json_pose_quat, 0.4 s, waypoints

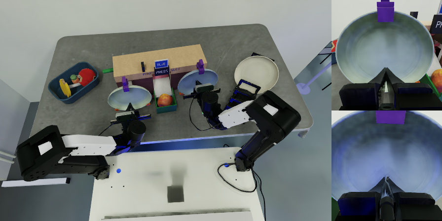R 369 -137 112, 97 14 -19, 14 -99 1, 0. L 257 173 119, 98 12 -17, 12 -99 0, 0. Camera -150 31 819, 47 -1 -88, -5 -100 -1
{"right": {"position": [0.369, -0.137, 0.112], "rotation": [0.042, -0.770, -0.059, -0.634], "gripper": 0.000}, "left": {"position": [0.257, 0.173, 0.119], "rotation": [0.041, -0.764, -0.048, -0.642], "gripper": 0.000}}

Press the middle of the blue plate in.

{"right": {"position": [0.356, -0.139, 0.116], "rotation": [0.043, -0.764, -0.056, -0.641]}}
